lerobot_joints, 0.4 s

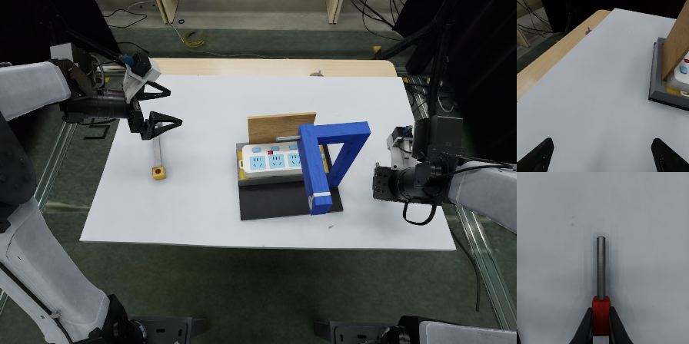R joints -8 89 40 -20 -2 -3, 309 -270 27, 36 -2 -93, -9 -100 -1, 16. L joints 16 122 86 -38 59 72, 459 212 110, 37 -79 -49, -90 -43 0, 94. Camera 58 1 574, 46 2 -89, 2 -100 -1
{"right_j1.pos": -8.4, "right_j2.pos": 89.0, "right_j3.pos": 40.3, "right_j4.pos": -20.1, "right_j5.pos": -1.9, "right_j6.pos": -3.2, "right_grip.pos": 16, "left_j1.pos": 15.9, "left_j2.pos": 121.5, "left_j3.pos": 86.0, "left_j4.pos": -38.4, "left_j5.pos": 59.4, "left_j6.pos": 71.6, "left_grip.pos": 99}

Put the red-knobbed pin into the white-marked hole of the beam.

{"right_j1.pos": -15.0, "right_j2.pos": 81.4, "right_j3.pos": 46.0, "right_j4.pos": -33.0, "right_j5.pos": -9.3, "right_j6.pos": -22.1, "right_grip.pos": 1, "left_j1.pos": 15.9, "left_j2.pos": 121.5, "left_j3.pos": 86.0, "left_j4.pos": -38.4, "left_j5.pos": 59.4, "left_j6.pos": 71.6, "left_grip.pos": 100}
